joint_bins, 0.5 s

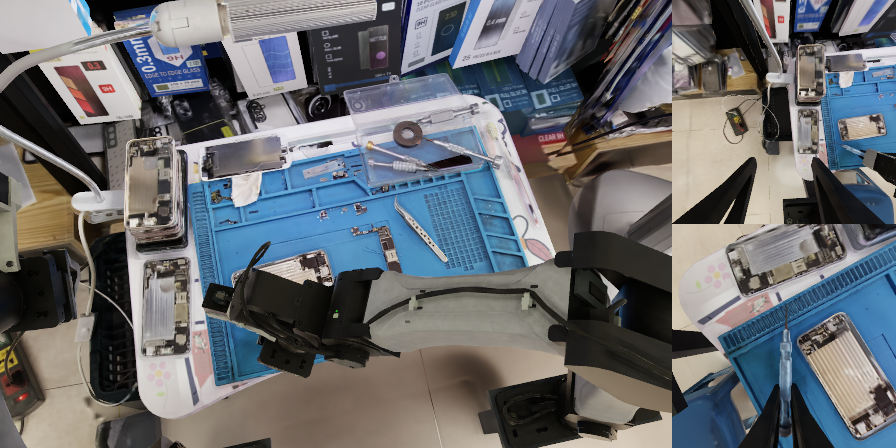R joints 66 102 59 -19 2 2, 167 118 32, 20 40 -90, 89 -46 0, 12. L joints 29 63 66 -68 17 31, 234 331 214, 50 -5 -87, -8 -100 1, 60. Camera 8 65 780, 36 -7 -93, -20 -98 0

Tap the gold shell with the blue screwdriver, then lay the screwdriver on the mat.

128 135 123 140 128 128 0 128 128 128 127 128 129 166
